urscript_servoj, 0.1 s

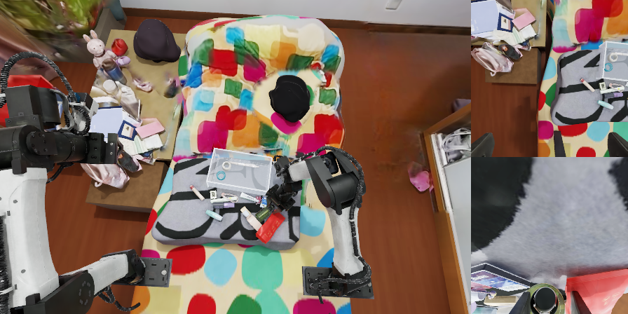R joints 22 140 67 -31 -24 63, 250 -135 27, -36 30 -89, -69 -72 3, 32. L joints 13 77 98 -84 6 11, 276 352 478, 45 -1 -89, -1 -100 0, 94. Camera 26 17 1016, 41 1 -91, 5 -100 1
servoj([0.3832, 2.4400, 1.1729, -0.5425, -0.4188, 1.1052]) # right
rq_move(168) # right
servoj([0.2184, 1.3522, 1.7152, -1.4704, 0.1078, 0.1979]) # left
rq_move(0) # left

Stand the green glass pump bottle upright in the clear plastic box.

servoj([0.3856, 2.4478, 1.1776, -0.5004, -0.4186, 1.1081]) # right
rq_move(170) # right
